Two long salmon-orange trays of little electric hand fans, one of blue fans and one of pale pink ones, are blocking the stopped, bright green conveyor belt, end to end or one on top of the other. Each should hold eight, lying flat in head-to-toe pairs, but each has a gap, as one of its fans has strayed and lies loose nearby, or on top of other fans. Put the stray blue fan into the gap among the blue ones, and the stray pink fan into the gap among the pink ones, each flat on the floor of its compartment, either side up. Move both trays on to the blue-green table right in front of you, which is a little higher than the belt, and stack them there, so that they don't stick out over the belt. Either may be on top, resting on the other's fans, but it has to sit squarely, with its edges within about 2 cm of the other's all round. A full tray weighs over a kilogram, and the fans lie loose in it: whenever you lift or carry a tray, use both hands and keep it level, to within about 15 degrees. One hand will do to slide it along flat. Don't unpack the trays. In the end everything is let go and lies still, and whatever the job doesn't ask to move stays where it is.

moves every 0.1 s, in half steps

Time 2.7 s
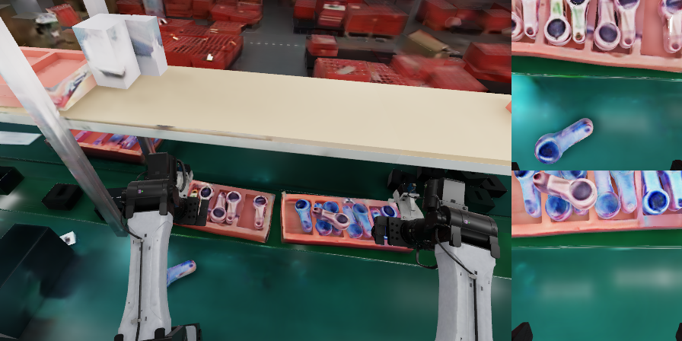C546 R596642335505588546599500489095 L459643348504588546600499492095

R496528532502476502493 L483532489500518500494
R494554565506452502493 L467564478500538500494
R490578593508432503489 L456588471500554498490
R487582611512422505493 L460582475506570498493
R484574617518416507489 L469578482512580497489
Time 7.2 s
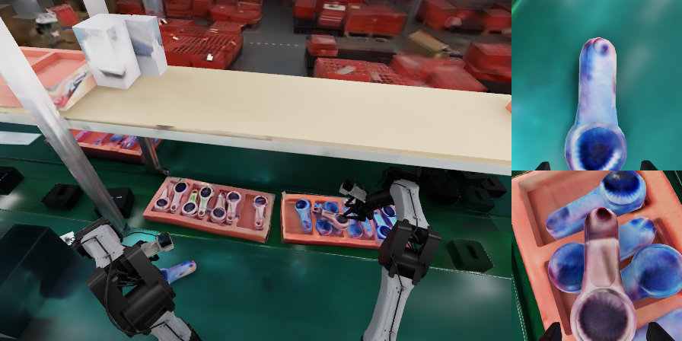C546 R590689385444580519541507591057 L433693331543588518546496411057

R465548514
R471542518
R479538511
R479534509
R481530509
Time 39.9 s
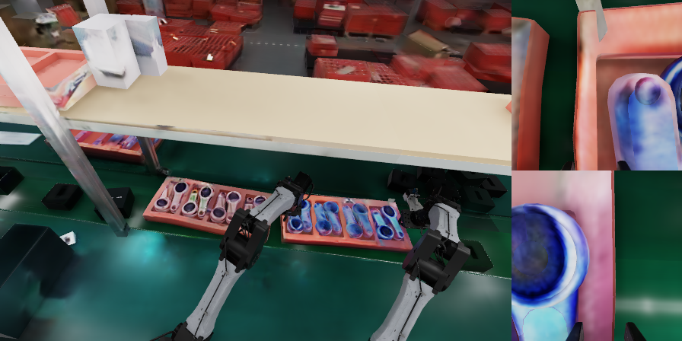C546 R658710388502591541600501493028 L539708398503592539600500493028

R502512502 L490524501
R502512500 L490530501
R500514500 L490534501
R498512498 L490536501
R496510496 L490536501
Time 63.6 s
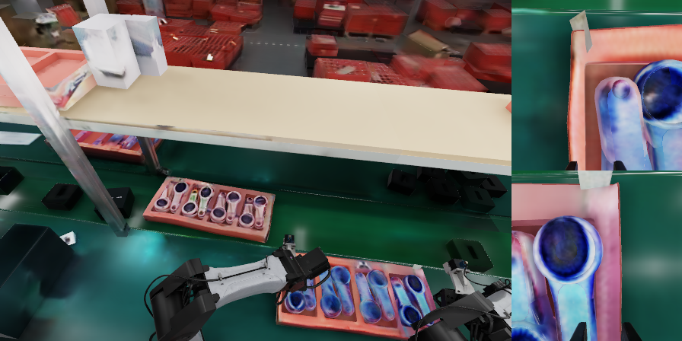C546 R646693312502590544599504488024 L532694327509591540599495489024

R414446558 L403460548501502512500
R389470577 L382482570501502514500
R391482577502508496500 L384494570501508512500
R403482579504514494500 L394496567503512510500
R413480582505518490500 L404494570504516506500
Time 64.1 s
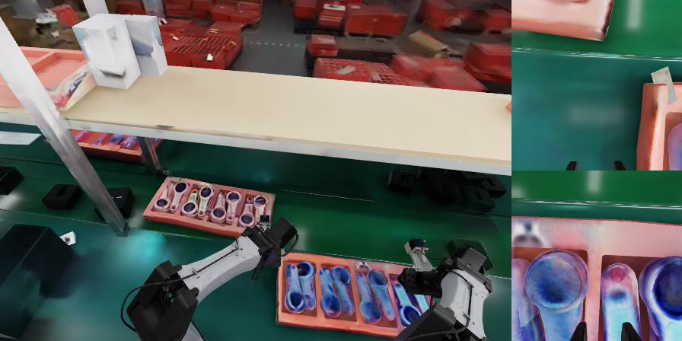C546 R620691325497592540600506495024 L512692343504592539600498494024

R415478586507520489500 L411490572506516504500
R418478588509520489500 L413488574506516504500
R420478589511522489500 L415488574506518504500
R418476594513522489500 L417490574506518504500
R416476596515524491500 L419492577506518504500
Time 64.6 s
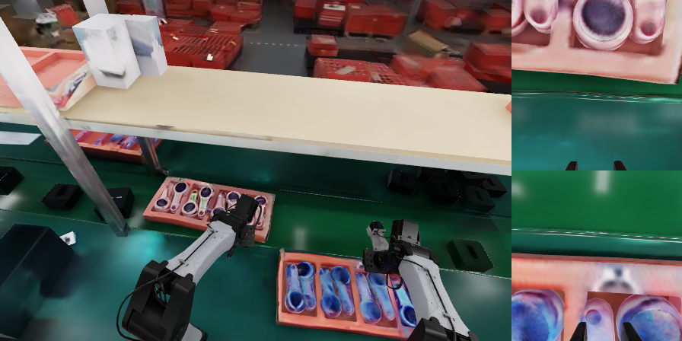C546 R597692339499593537600503495024 L493692358505592539600498493024

R416478600516524493500 L423490583506516504500
R415474608516524493500 L424488587508516501500
R414466618520522493500 L424486587508516501500
R408464620524520494500 L421488585508516501500
R403468617524520496500 L421490585508516501500
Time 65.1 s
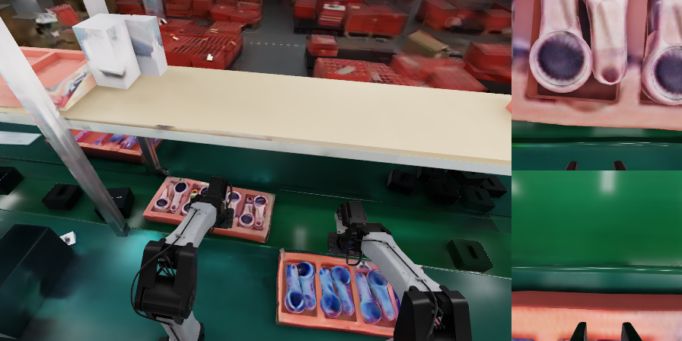C546 R575695353503594533600500492024 L476693375506591540599498490024

R401470615522520497505 L421492583508514501507
R397470615522518499505 L421492583508514503507
R393472613522518499506 L419492581506512504506
R393476607520516499500 L419492581506512504500
R391478603516516499500 L417496578504512502500
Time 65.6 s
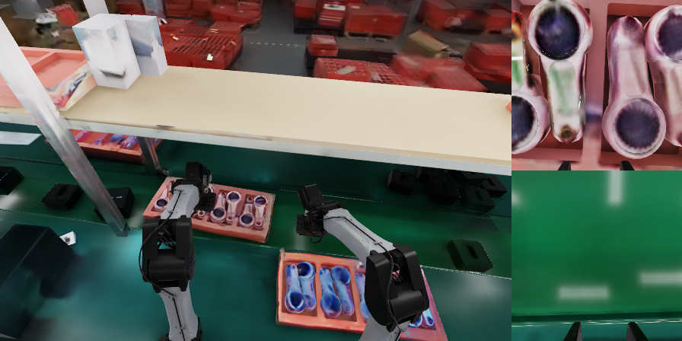C546 R553696371506593536599499488031 L458694394506590544599499487032

R390480599514514499500 L418500571502512502500
R390482595514514499505 L418502567500510500506
R390484589512512499505 L420504565498510500506
R393486583512512499505 L426504561498510500505
R399488577510512499500 L429504553496510500500
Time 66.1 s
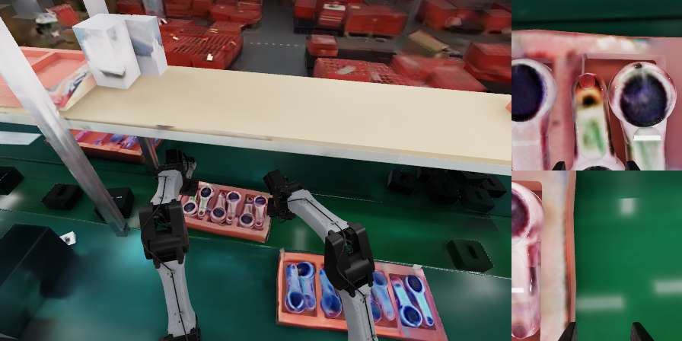C546 R530697388507592538599499485037 L441695412507588547599500485039

R428486557508510497500 L450504531494508500500
R450486539508508497500 L467504516494508498500
R479486517506508496500 L488504495492506499500
R493482512508506497500 L497500488494506498500
R495480512510506497500 L501500486494504498500
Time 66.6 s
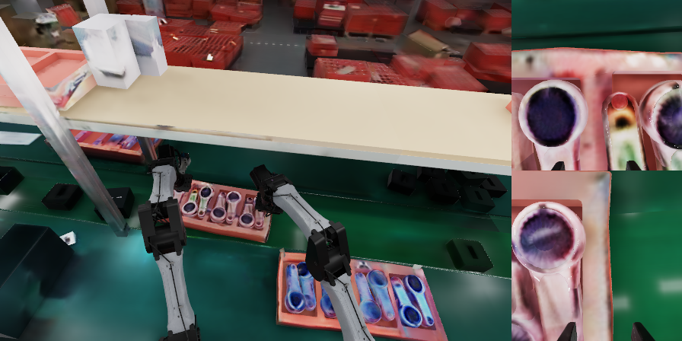C546 R522698393508593536598498482037 L435696417508588546598500483039

R491480515510504499500 L499498488
R491480517512504499500 L497496490
R489478521514502501500 L497496490
R489484517512502501500 L497498492
R489486515510502501500 L496500494
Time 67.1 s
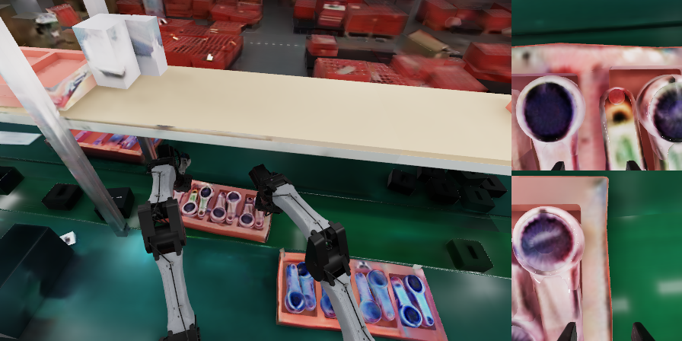C546 R522697394510592538598498481037 L435696416509589545598500482039

R491488513508500501500 L498498496
R495492510
R498500504
hold
R502504500
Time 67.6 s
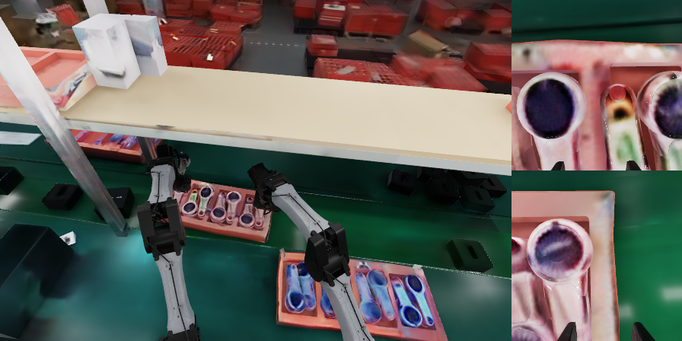C546 R521695395509590542598499480037 L435696416509589544598499481039

R502504498
R502504498
R502504498
R502504498
R502504498
R502504498
R502504498
R502504498
R502504498
R502504498
R502504498
R502504498
R504522500
R508538503
R508546505
R503532514
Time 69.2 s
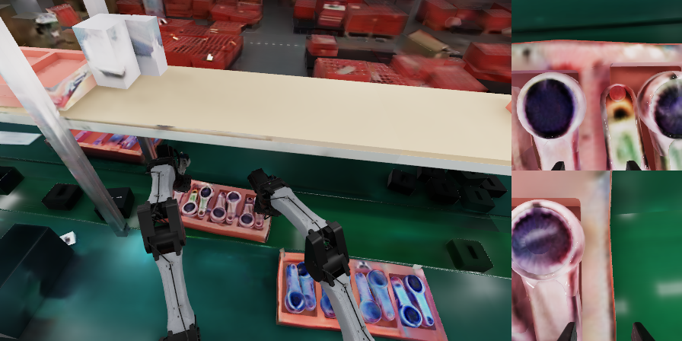C546 R522703393511592538598496481037 L435696416509589544598499481039

R501518520506500506500
R499510522506502506500
R501510518506502506500
R501514514504500504500
R501518510
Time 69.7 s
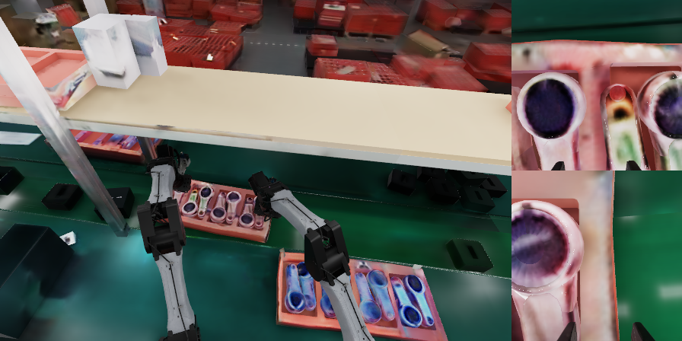C546 R522707395511591540598497481037 L435696416509589544598499481039

R501514512
R501512512
R501506512
R501504510
R501502510
R501502510
R501504510
R501504510
R501504510
R501502510
R501500510502502504494
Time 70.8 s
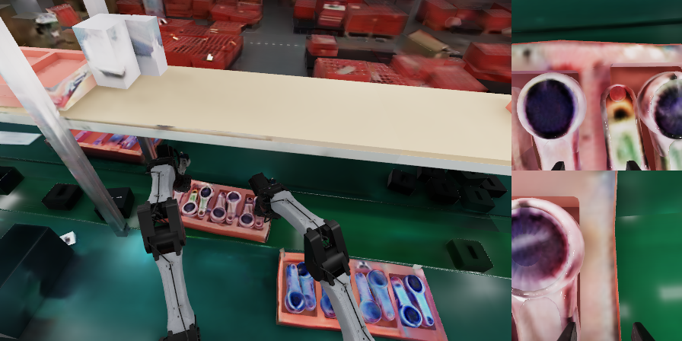C546 R522708395510591540598497482036 L435696416509589544598499481039

R503498510502502504494
R503510510
R502516504
R500518500
R498518498
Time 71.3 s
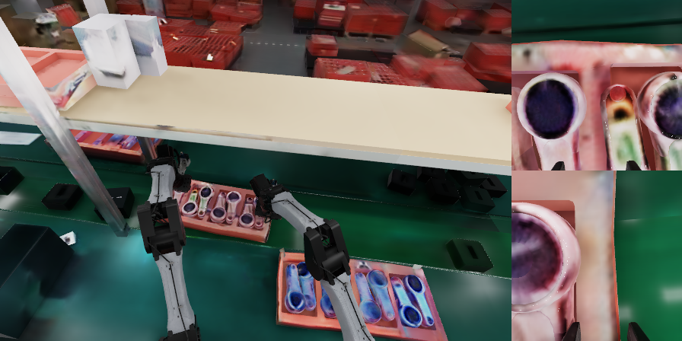C546 R523710396510591541598498481032 L435696416509589544598499481039

R498516500
R498518500
R498522500
R498522500
R496522500
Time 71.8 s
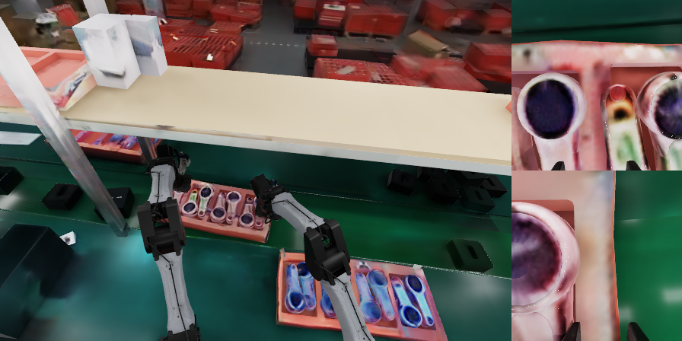C546 R523711396510591541598498481032 L435696416509589544598499481039

R498522500500500500508
R498520500500500502508
R496520500500500502506
R490520503
R490522503
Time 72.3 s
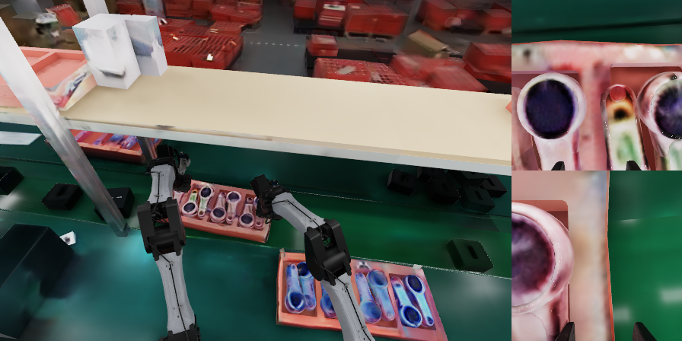C546 R524711396511590541598497480039 L435696416509589544598499481039

R490522503
R490524503
R490528503
R490528503
R490530503
R490528503
R490528503
R490528501
R490528503
R490528503
R490528503
R490512501
R488496501
R488498501
R488498501
R488498501
R488498501
R488498501
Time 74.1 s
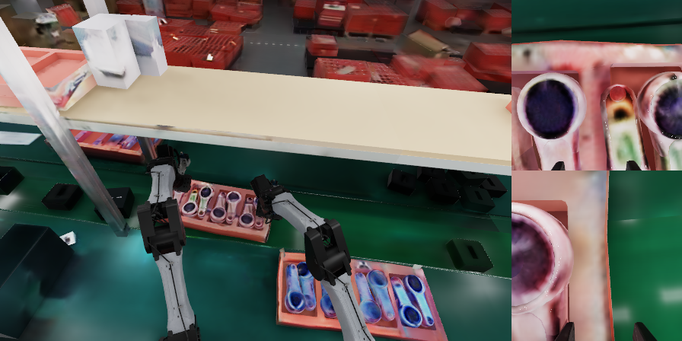C546 R524711396511591541598497480039 L435696416509589544598499481039

R490498501
R490498501
R492498503
R494498502
R496498502
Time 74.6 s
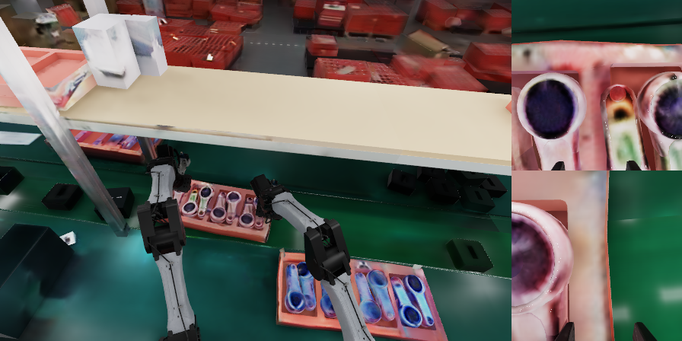C546 R524711396511591541598497480039 L435696416509589544598499481039

R496498502
R496498502
R496498502
R480496503
R468494504
R466494504
R472494500
R478496495
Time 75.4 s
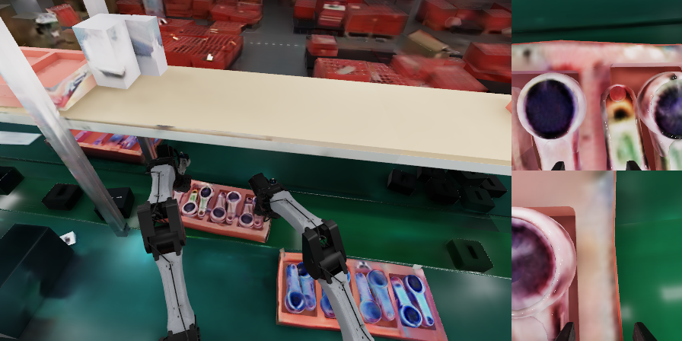C546 R523710397511591540598497479039 L435696416509589544598499481039

R480504495
R480512495
R480512495
R482518497
R484524497
R484530497
R490530497
R496532498
R498532498
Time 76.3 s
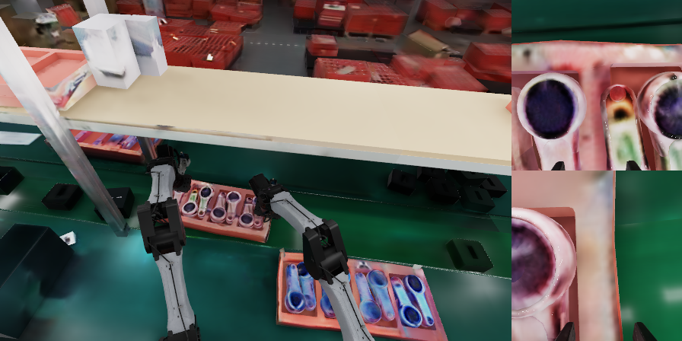C546 R523710397511590541598498479039 L435696416509589544598499481039

R496532496
R496532496
R496532496
R496532496
R496532496
R496532496
R496532496
R496532496
R500512496498496500494
R504492494498496500494
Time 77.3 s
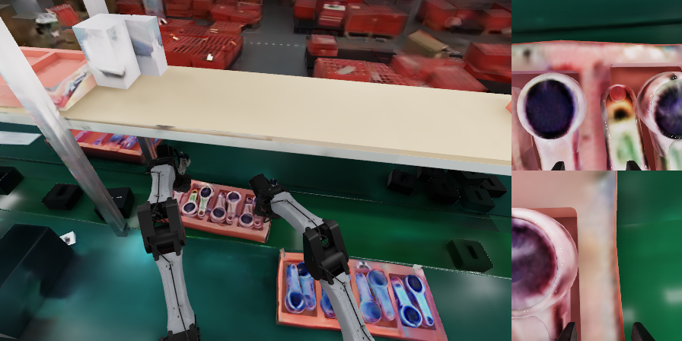C546 R522710397510590542598499479036 L435696416509589544598499481039

R504492494498496498492
R508492493498498496495
R507494491
R507492491
R507494491
R507492491
R508500493
R508506493
R508512493
R508518493
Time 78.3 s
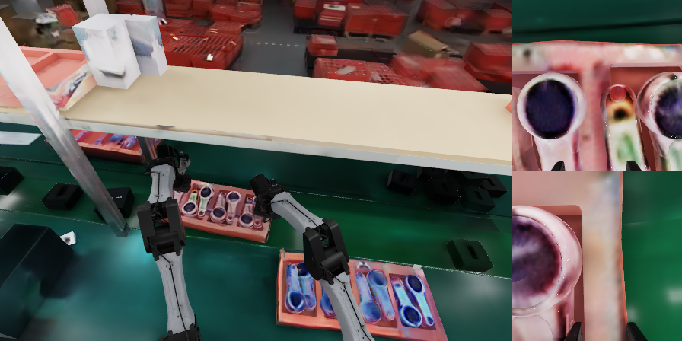C546 R522711397508591541598500480030 L435696416509589544598499481039

R508522495
R506522498
R506522498
R506522498
R506522498
R506522498
R506522498
R508522497
R506522498
R506522498
R506522498
R508524497500500498495
R510526497500500498495
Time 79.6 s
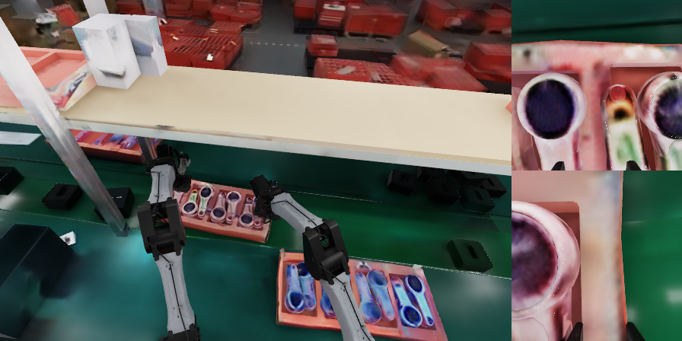C546 R522713397508591541598500480026 L435696416509589544598499481039

R510524497500500498472
R506514498500500498475
R504514498500500498477
R504514498500500498477
R506514498500500498477
R506514498
R506514498
R506514498
R506514498
R506512500
R506514498
R506514498
R506514498
R536510494
R565508488
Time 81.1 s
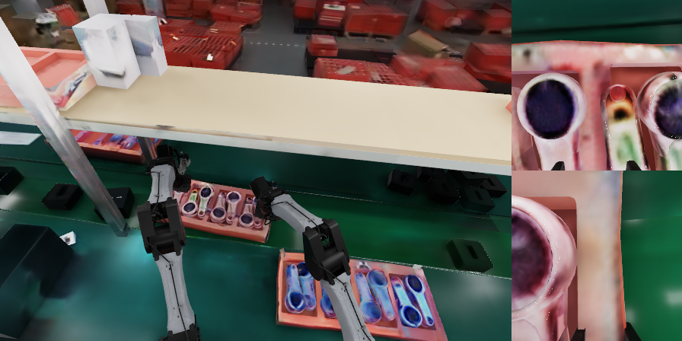C546 R522713397508590543598500481024 L435696416509589544598499481039

R587504480
R589504480494502496490
R617500474488502493490
R638498471485506491490
R658496468485508489490
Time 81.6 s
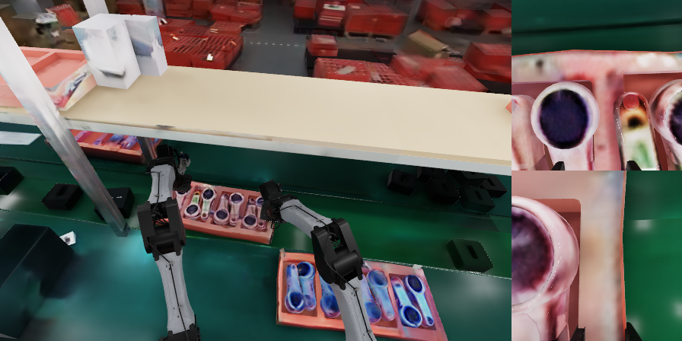C546 R527713395501588547599507486025 L435696416509589544598499481039

R643494473485510487490
R627494476487512485490
R621490478491514485490
R627488476491514485490
R633488473491514483490
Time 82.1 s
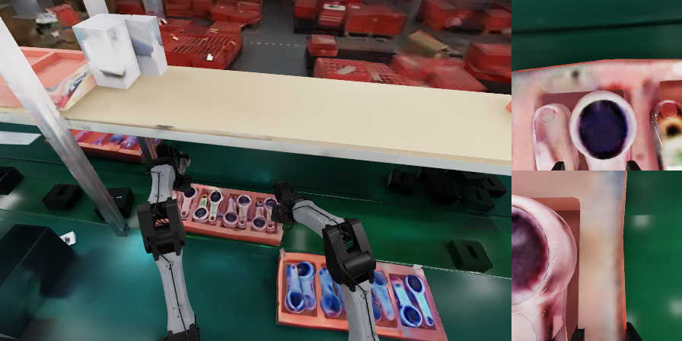C546 R536713394498589545599508488025 L435696416509589544598499481039

R631486475491516483490
R623486476493516482490
R615486478493518482490
R611484479493518482490
R609484481495518482490
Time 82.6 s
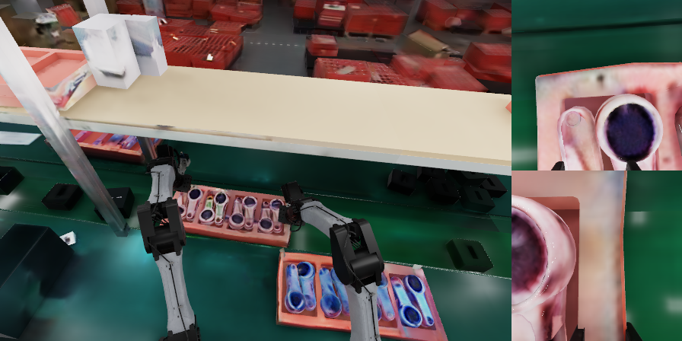C546 R542713392498590544599508489025 L435696416509589544598499481039

R611484481495518482490
R613482481495518482490
R607482481495518482490
R601482483495518482490
R595482484495518482490
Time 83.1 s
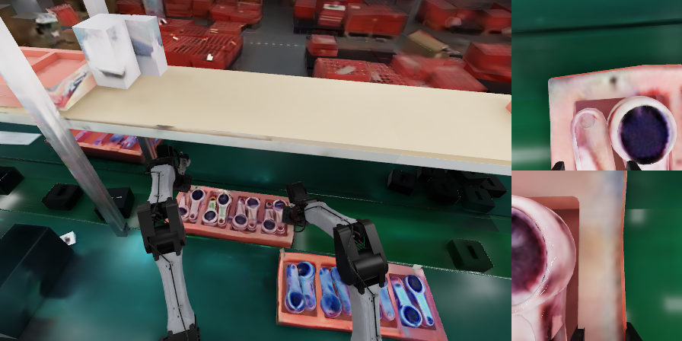C546 R545713392497590543599508489025 L435696416509589544598499481039

R591482486497518482490
R591482486497518482490
R591482484497518482490
R591482484497518482490
R591482484495518482490
R589482486495518482490
R589482486495518482490
R559488490497512482490 L485510491496498500500
R532492496497506480490 L469518482492496501500
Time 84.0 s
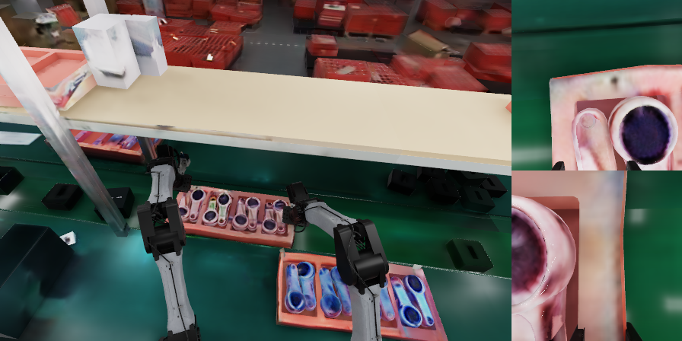C546 R545713392497590543599508489025 L435696416509589544598499482039

R510496499497502482490 L458524477488494503500
R508498499497500482490 L460524477488494503500
R510498499497502482490 L460532473486494503494
R514498499499502486490 L464538474486494501494
R514498499501502486490 L466542474484496501500
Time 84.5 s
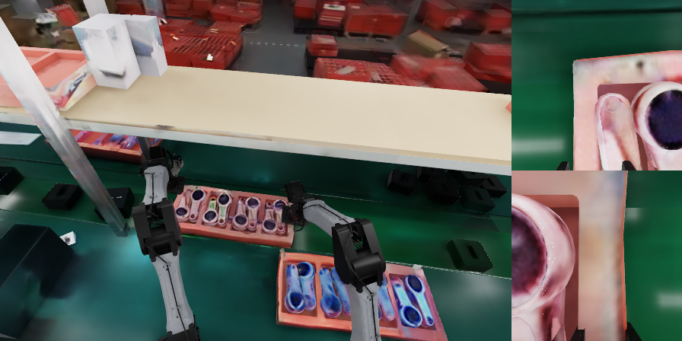C546 R545713392500591541599504489024 L428696413506590542599500486034

R514498499501502488490 L466546474484496501500
R514498501501502488490 L477552479484498501500
R514498501501502488490 L487554487486498501500
R514498499501502490490 L493556490488500501500
R514498499501502490490 L495556490490500501500
